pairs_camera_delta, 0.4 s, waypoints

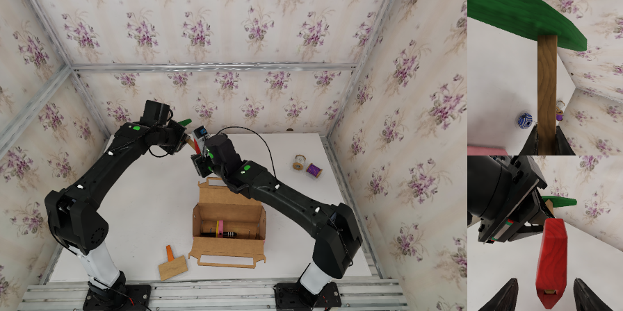R -108 -7 774, -55 -28 79, 79 -49 37, 57. L -170 -61 847, 39 -1 92, 48 -85 -21, 15. Camera 885, 1 -65 -76

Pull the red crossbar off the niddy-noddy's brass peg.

R: position x=-3 y=-7 z=+4 rotation rx=+0.6 ry=-0.3 rz=+0.8 grip=+1 | L: rotation rx=+0.0 ry=+0.0 rz=+0.0 grip=-15
